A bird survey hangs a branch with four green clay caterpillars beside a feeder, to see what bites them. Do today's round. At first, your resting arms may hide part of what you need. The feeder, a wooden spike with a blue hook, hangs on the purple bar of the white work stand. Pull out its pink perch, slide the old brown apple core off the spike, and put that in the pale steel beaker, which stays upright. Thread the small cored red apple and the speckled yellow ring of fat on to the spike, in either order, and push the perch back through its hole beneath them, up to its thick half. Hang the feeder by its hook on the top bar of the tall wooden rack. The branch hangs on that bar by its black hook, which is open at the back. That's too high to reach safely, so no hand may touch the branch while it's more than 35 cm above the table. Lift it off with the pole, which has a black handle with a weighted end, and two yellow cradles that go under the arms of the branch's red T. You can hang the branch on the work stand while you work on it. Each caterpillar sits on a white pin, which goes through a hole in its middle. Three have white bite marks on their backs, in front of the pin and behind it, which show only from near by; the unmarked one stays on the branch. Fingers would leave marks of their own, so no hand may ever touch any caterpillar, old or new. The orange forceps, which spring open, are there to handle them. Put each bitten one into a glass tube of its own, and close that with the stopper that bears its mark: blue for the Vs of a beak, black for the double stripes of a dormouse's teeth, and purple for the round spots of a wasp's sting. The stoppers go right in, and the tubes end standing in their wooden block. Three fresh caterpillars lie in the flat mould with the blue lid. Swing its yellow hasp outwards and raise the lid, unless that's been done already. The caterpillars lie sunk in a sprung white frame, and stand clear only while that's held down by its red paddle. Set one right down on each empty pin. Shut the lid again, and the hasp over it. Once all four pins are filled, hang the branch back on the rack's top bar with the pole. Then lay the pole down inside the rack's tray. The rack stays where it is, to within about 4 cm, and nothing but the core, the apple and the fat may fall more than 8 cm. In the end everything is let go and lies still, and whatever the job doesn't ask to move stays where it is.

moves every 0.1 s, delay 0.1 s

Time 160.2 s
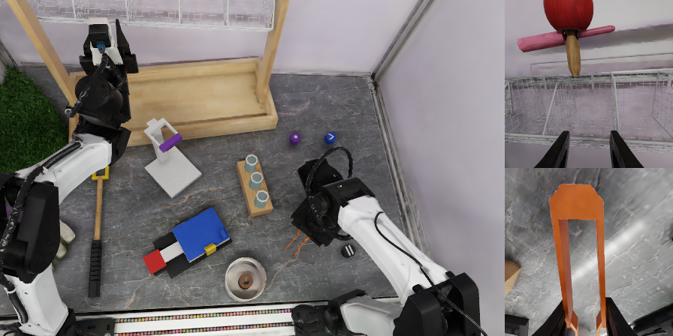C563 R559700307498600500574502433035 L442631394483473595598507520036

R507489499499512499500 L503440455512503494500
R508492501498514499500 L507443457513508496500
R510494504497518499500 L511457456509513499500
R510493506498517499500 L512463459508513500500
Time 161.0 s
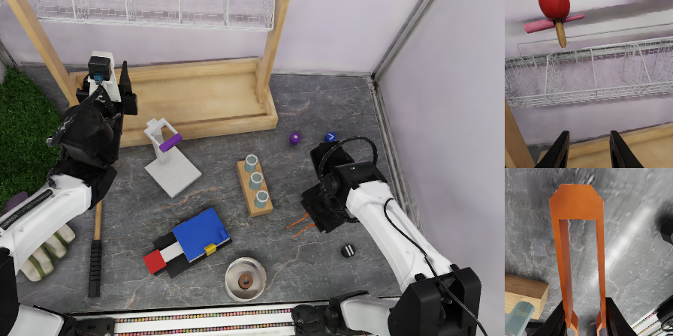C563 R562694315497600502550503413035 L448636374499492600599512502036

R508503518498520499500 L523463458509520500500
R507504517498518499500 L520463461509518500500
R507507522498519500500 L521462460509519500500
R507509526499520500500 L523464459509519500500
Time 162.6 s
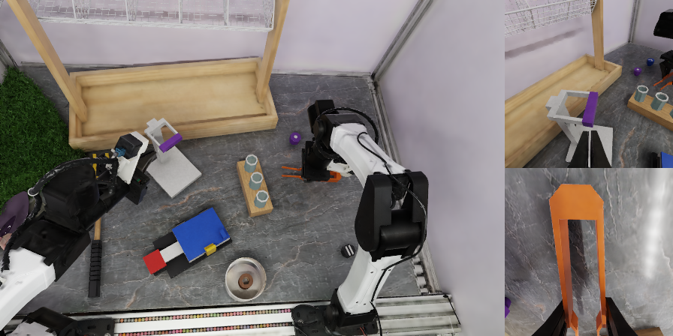C563 R564709351498600503489502401035 L469659335553533578580512441000

R502511500 L523476469509518498500
R502513496 L523477469509519498500
R502516492496501500500 L523479469509519497500
R503517490495501500500 L522478471509518497500
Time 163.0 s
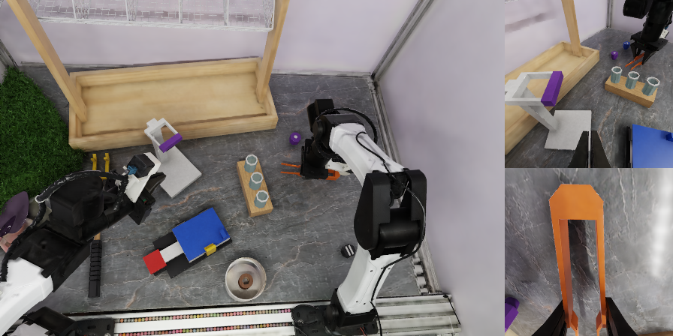C563 R564710353498600506488505401035 L474665326561541567571509430000

R503515490495501500500 L523480471509519496500
R502512491496501500500 L524481472508519496500
R502509491496501500500 L523481473509518495500
R502509491496501500500 L525483473508519495500
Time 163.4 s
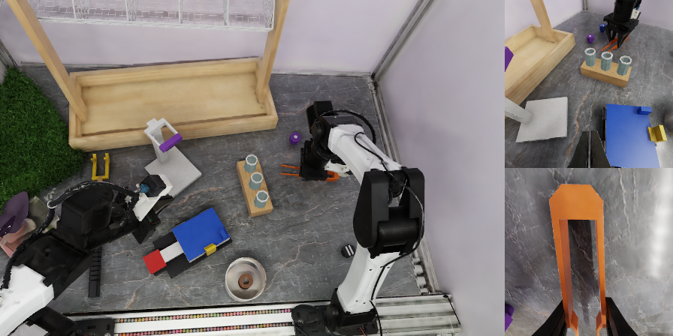C563 R564711353498600505488504401035 L478674316568550553560504420000

R502509491496501500500 L525484474508519494500
R502509491496501500500 L525483476508518494500
R502508492496501500500 L526487476508518494500
R502505494 L526490478507518494500
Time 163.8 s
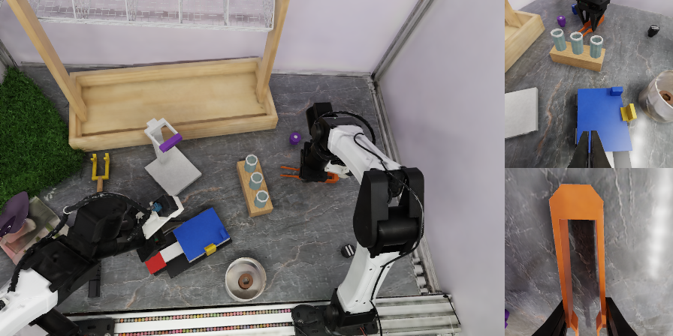C563 R564713351498600503488502401035 L483682304573558536546498411000

R501502496 L526490480507517493500
R500500497 L522481490509513491500
L523478497511510489500
L524476502512509488500
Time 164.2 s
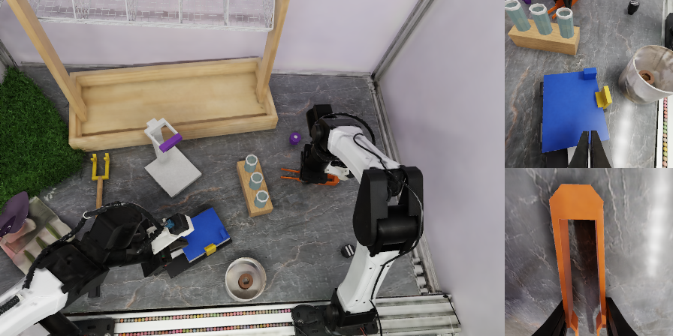C563 R565714351498600502487501401035 L486689297573564524537493407000

L525478504512508487500
L525473507513507486500
L526469511515506484500
L526466513516505484500
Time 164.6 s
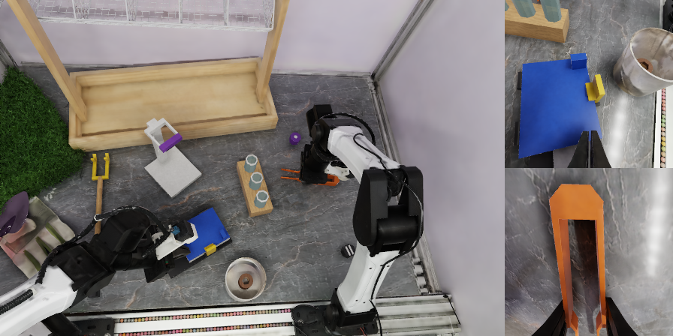C563 R565714350498600501487501401035 L487696294572567519534490406000

L525466515516505484500
L525465515516504484500
L525465517516503484500
L524465516516503484500
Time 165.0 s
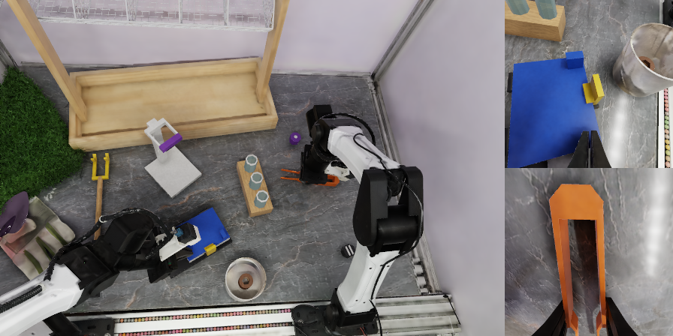C563 R565714350498600501487501401035 L489698294573566518532490406000

L523463517516503484500
L522461517515502485500
L521459517515502485500
L520459516515503485500
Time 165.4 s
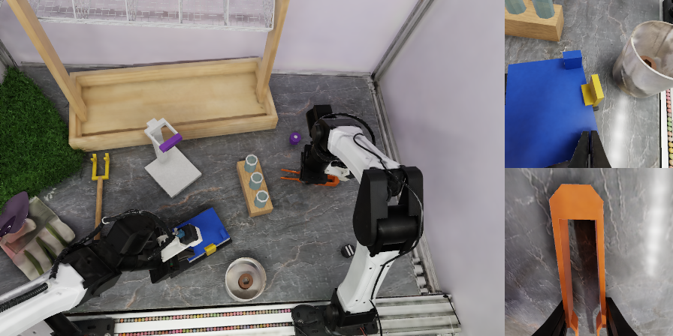C563 R565714350498600501487501401034 L489699294573566518532490406000

L520459516515502485500
L520459516515502485500
L519461516514502486500
L517464514513502487500
